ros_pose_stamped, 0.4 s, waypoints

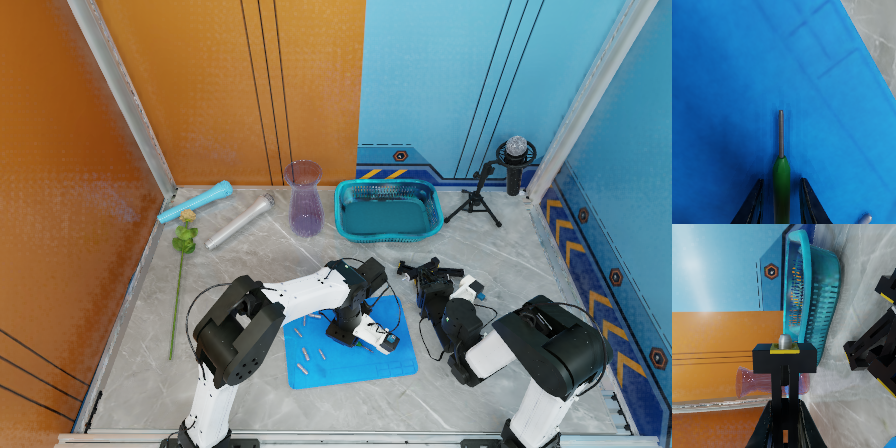R 369 -156 109, 97 22 -10, -9 -5 -99, 16. L 244 12 21, -6 -12 -99, -86 51 -1, 26. Camera -132 55 900, 64 0 -77, 0 -100 1
right_pose: {position: {x: 0.3689, y: -0.1558, z: 0.1095}, orientation: {x: -0.584, y: 0.457, z: -0.426, w: 0.518}}
right_gripper: {position: 0.0160}
left_pose: {position: {x: 0.2438, y: 0.0119, z: 0.0215}, orientation: {x: 0.493, y: -0.867, z: 0.036, w: 0.057}}
left_gripper: {position: 0.0264}

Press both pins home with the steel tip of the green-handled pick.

right_pose: {position: {x: 0.3687, y: -0.1551, z: 0.1098}, orientation: {x: -0.584, y: 0.456, z: -0.426, w: 0.519}}
right_gripper: {position: 0.0000}
left_pose: {position: {x: 0.2433, y: 0.0130, z: 0.0053}, orientation: {x: 0.495, y: -0.867, z: 0.015, w: 0.063}}
left_gripper: {position: 0.0270}
